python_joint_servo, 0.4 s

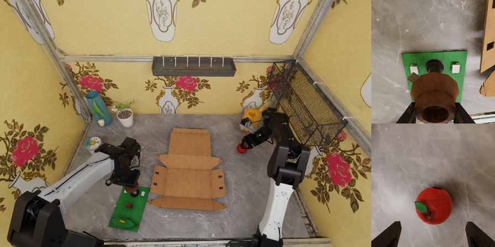R joints -15 133 117 -71 -20 -45, 466 -367 72, 14 31 -94, 54 -82 -19, 75. L joints -23 87 66 -68 0 -9, 240 206 106, 0 -1 -100, -23 -97 1, 39. Camera -68 -16 845, 66 -2 -75, -2 -100 1
right.servo_j([-0.259, 2.318, 2.047, -1.237, -0.352, -0.789])
right.gripper.move(0.075)
left.servo_j([-0.396, 1.521, 1.149, -1.191, 0.002, -0.161])
left.gripper.move(0.039)

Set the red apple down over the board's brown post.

right.servo_j([-0.231, 2.327, 1.901, -1.052, -0.348, -0.722])
right.gripper.move(0.076)
left.servo_j([-0.376, 1.512, 1.102, -1.156, 0.038, -0.127])
left.gripper.move(0.029)
